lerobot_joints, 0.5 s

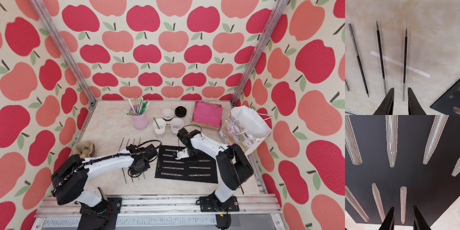R joints 32 95 60 -60 8 -57, 232 -191 38, -1 -18 -98, 100 -1 -1, 24. L joints -52 89 53 -54 -5 -77, 169 117 36, 8 6 -99, 41 -91 -2, 18. Camera -114 -48 890, 63 -2 -78, -1 -100 1
{"right_j1.pos": 31.9, "right_j2.pos": 95.3, "right_j3.pos": 59.9, "right_j4.pos": -60.2, "right_j5.pos": 8.4, "right_j6.pos": -57.3, "right_grip.pos": 25, "left_j1.pos": -52.3, "left_j2.pos": 89.3, "left_j3.pos": 53.2, "left_j4.pos": -53.8, "left_j5.pos": -5.4, "left_j6.pos": -77.2, "left_grip.pos": 20}

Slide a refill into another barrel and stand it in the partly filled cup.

{"right_j1.pos": 32.2, "right_j2.pos": 96.5, "right_j3.pos": 56.6, "right_j4.pos": -55.0, "right_j5.pos": 8.2, "right_j6.pos": -56.7, "right_grip.pos": 26, "left_j1.pos": -52.4, "left_j2.pos": 91.7, "left_j3.pos": 49.9, "left_j4.pos": -47.0, "left_j5.pos": -5.4, "left_j6.pos": -76.8, "left_grip.pos": 21}
